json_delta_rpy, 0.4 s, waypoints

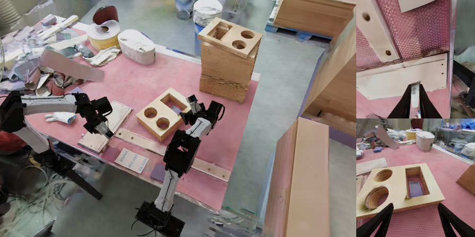R 518 -199 117, 40 80 -44, 89 -45 -1, 86. L 226 164 64, 1 1 -100, -98 22 -1, 17. Camera -90 -443 1016, 50 25 -83, 45 -90 0

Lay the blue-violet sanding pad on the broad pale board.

{"right": {"position": {"x": -0.1, "y": 0.0, "z": -0.1}}, "left": {"position": {"x": -0.7, "y": 0.4, "z": 6.4}, "rotation": {"roll": -0.1, "pitch": 0.0, "yaw": 0.0}, "grip": 0.00}}
